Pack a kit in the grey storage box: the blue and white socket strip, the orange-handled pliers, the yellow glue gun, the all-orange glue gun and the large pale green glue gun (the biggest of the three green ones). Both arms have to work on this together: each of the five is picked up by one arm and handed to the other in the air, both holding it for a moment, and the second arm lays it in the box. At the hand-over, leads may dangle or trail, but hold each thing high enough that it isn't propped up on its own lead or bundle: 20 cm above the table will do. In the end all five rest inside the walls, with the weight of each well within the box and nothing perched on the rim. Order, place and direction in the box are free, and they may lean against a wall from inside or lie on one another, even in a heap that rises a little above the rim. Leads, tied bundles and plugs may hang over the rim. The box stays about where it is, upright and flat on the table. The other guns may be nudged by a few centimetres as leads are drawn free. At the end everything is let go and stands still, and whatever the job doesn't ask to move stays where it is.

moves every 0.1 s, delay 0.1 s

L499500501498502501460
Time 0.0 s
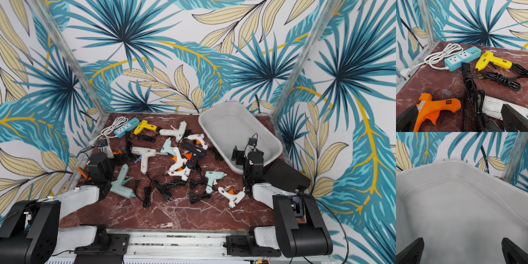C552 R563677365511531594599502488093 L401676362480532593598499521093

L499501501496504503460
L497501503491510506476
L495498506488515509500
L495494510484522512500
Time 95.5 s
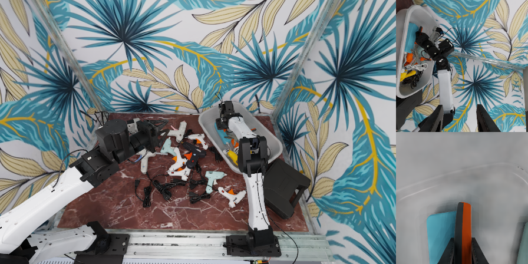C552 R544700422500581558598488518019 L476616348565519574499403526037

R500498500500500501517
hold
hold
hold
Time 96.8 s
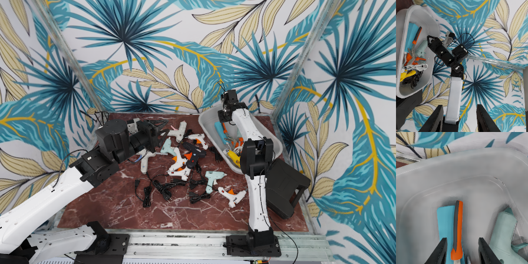C552 R544677417500581559598487517037 L476616348565519574499403526037

R499468481
R497491487497500500500
R497502492496500500500
R496502496
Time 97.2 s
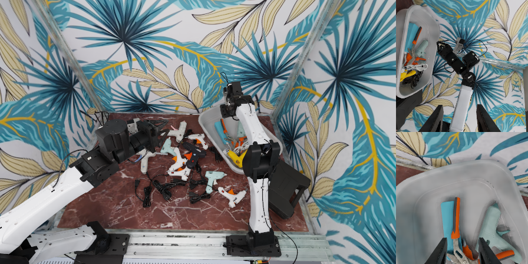C552 R545665413500581559598487517037 L476616348565519574499403526037

R496500498
R496500501
R495503501
R496503501
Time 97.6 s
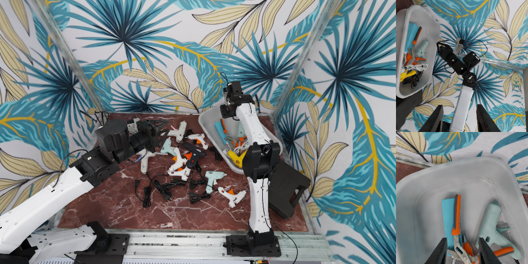C552 R545664412500581558598487518037 L476616348565519574499403526037

R497503501
R499503502
R500503502
R500502502
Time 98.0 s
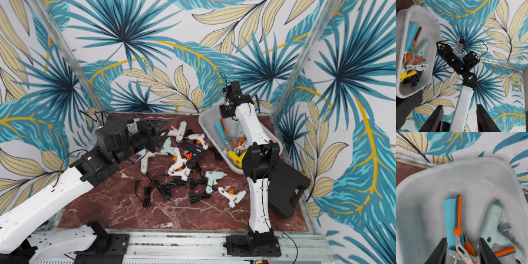C552 R544664411500581558598488518037 L476616348565519574499403526037

R500503502
R500502502
R500503502
R500502502
R500503501
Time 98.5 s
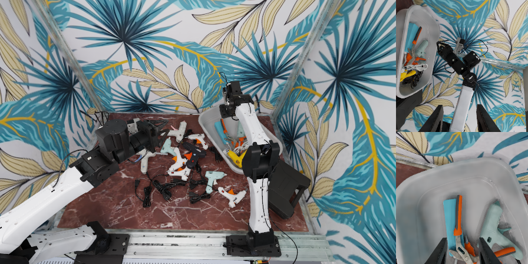C552 R544664412500581558598488518037 L476616348565519574499403526037

R500504501
R500504500
R501503500
R500503500
R500503500
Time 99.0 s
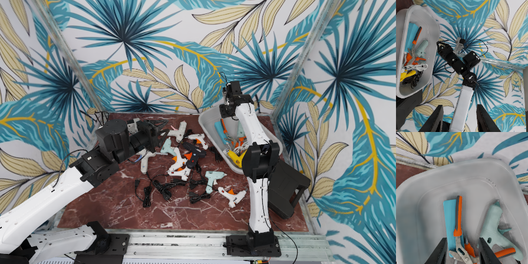C552 R544664412500581559598488518037 L476616348565519574499403526037

R500503500
R501502499
R501501499
hold
hold
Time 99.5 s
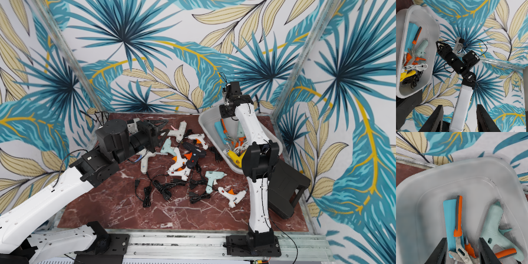C552 R544665412500581558598488518037 L476616348565519574499403525037

hold
R501498500
R500497500
R500497500
R500497500
R500497500
R500497500
R500497500
R500497500
R500497500
R500498500
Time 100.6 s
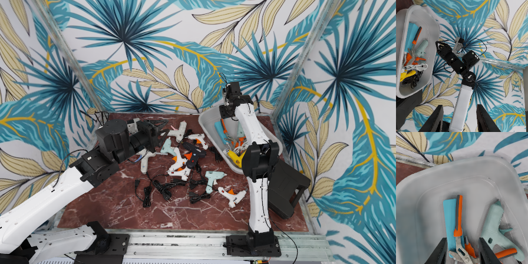C552 R544665412500581558598488518037 L476616348565519574499403525037

hold
hold
hold
hold
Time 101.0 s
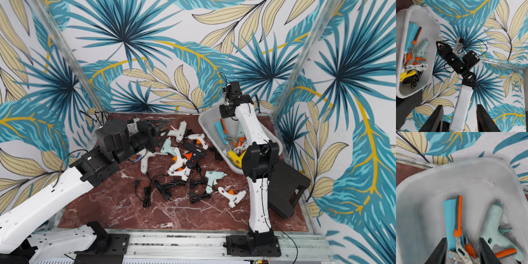C552 R544665412500581558598488518037 L476616348565519574499403525037

done
